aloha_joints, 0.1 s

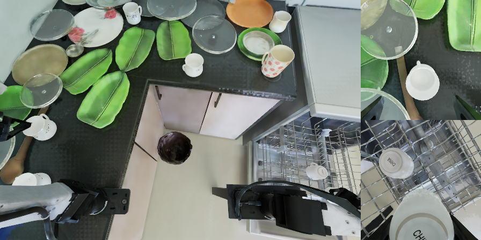R joints -96 153 76 -2 -19 -55, 14 -675 -220, 32 -21 -92, -62 -78 -3, 69. L joints 60 92 73 -65 24 78, 213 490 128, 40 -12 -91, -34 -94 -3, 92. Camera 54 -3 553, 36 2 -93, 2 -100 -1
[1.041, 1.609, 1.272, -1.133, 0.422, 1.369, 1.00, -1.671, 2.674, 1.320, -0.033, -0.335, -0.965, 0.75]

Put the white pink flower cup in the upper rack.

[1.046, 1.625, 1.252, -1.135, 0.434, 1.375, 1.00, -1.683, 2.678, 1.347, -0.026, -0.353, -0.976, 0.70]
